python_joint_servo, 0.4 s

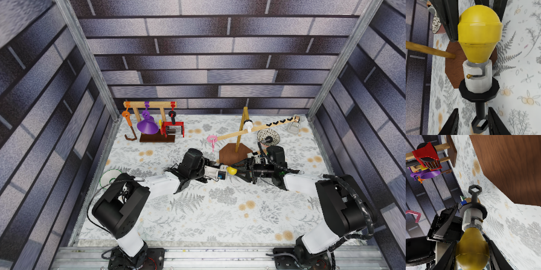R joints 16 93 39 17 -53 75, 319 -78 109, 25 90 -36, -37 -26 -89, 38. L joints -36 96 47 14 12 69, 344 12 93, 52 -64 -57, -69 7 -72, 34. Camera -120 59 893, 63 0 -78, 0 -100 0
right.servo_j([0.272, 1.626, 0.677, 0.302, -0.917, 1.317])
right.gripper.move(0.038)
left.servo_j([-0.629, 1.674, 0.824, 0.243, 0.210, 1.202])
left.gripper.move(0.034)

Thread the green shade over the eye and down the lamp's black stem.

right.servo_j([0.200, 1.421, 0.846, -0.152, -0.721, 1.050])
right.gripper.move(0.000)
left.servo_j([-0.616, 1.249, 0.644, -0.158, -0.064, 1.124])
left.gripper.move(0.035)
